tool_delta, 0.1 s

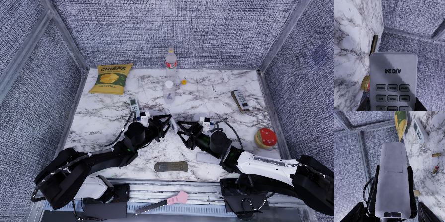R 41 694 324, -80 12 59, -1 98 -21, 64. L -7 707 367, 76 17 62, 2 -97 23, 44. Camera 882, -2 86 51, 100 3 0

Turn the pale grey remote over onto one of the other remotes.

R505512456490498477501 L505500500502500502485
